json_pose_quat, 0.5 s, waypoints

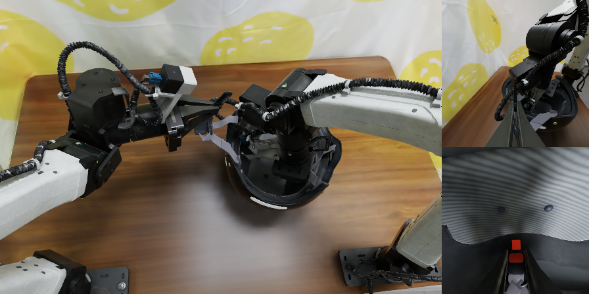R 191 -142 62, -13 -26 -96, 90 -44 0, 27. L 264 37 216, 25 -96 -12, -97 -25 1, 5. Camera -31 60 674, 43 -7 -90, -8 -100 4
{"right": {"position": [0.191, -0.142, 0.062], "rotation": [0.079, 0.838, 0.525, -0.126], "gripper": 0.027}, "left": {"position": [0.264, 0.037, 0.216], "rotation": [0.408, 0.593, -0.458, 0.522], "gripper": 0.005}}

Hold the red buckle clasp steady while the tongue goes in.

{"right": {"position": [0.192, -0.141, 0.062], "rotation": [0.075, 0.838, 0.526, -0.124], "gripper": 0.000}, "left": {"rotation": [0.408, 0.593, -0.457, 0.522], "gripper": 0.000}}
